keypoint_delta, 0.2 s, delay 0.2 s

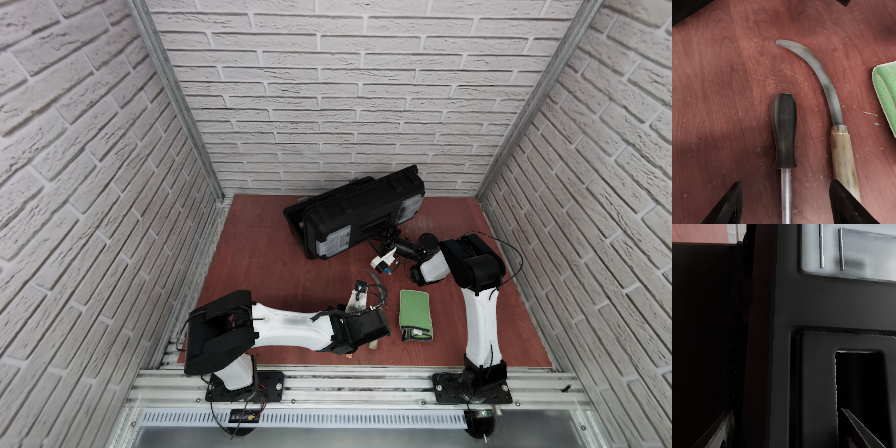R 129 733 561, -91 -12 39, 6 -99 -16, 70. L 76 793 314, 21 73 66, 96 -3 -27, 60. Camera 878, 1 77 64, 100 -2 0

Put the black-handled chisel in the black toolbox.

R500500500502468495498531505 L508502496495500505494498502
